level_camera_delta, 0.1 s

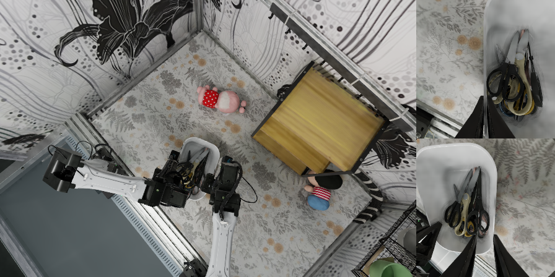R 7 886 4, -27 93 25, 87 35 -34, 30. L -146 907 39, 11 91 39, 94 4 -35, 4. Camera 997, 0 98 19, 100 0 0

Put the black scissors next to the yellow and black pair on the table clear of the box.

R477498498492496511498 L492498500503500503496
